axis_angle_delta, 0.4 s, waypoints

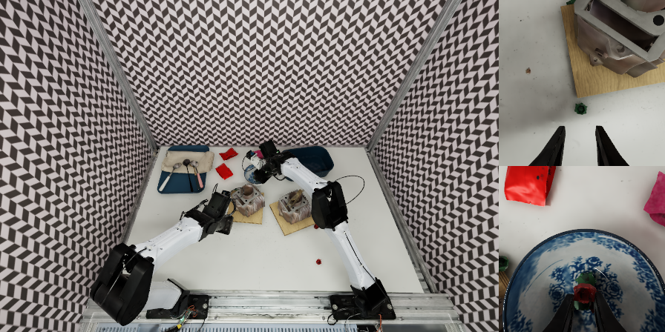R 519 29 40, 31 40 -86, 76 -65 -3, 19. L 278 168 72, 45 -13 -88, -28 -96 0, 35. Camera -115 61 899, 63 1 -78, 0 -100 -1

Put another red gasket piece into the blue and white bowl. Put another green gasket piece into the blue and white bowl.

right position: 1.1 0.0 -0.5; rotation: 0.08 -0.89 -0.45 2.6; gripper: 3.0
left position: 0.3 0.1 -0.3; rotation: 0.09 -0.75 0.65 1.4; gripper: 3.6
